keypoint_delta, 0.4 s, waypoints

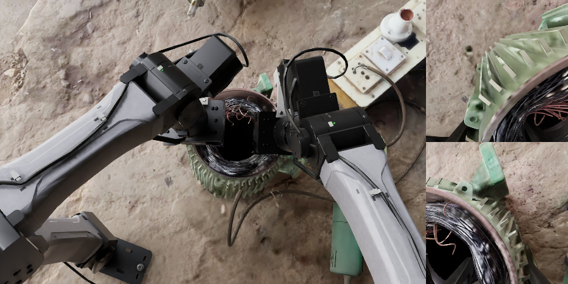R 105 670 230, -17 93 33, 99 16 4, 54. L -22 674 231, 15 98 9, 99 -15 -6, 53. Camera 815, 0 95 30, 100 0 0

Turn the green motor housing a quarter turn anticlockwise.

R497476518519498500436484515 L500476489475495539556491517
